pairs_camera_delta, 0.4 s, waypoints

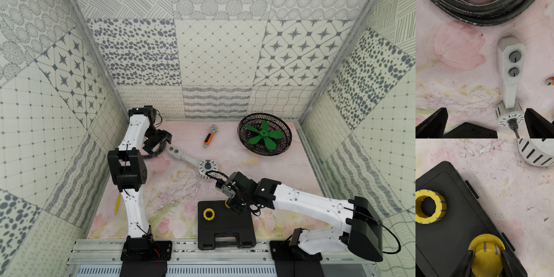R 99 270 770, -34 41 85, 53 -66 53, 31. L -230 53 910, 20 61 77, 63 -68 37, 91. Camera 875, 1 -63 -78

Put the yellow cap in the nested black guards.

R: position x=+58 y=-142 z=+65 rotation rx=+1.9 ry=+9.5 rz=+12.8 grip=-11 | L: position x=+0 y=+0 z=+0 rotation rx=+0.1 ry=+0.0 rz=+0.0 grip=+1
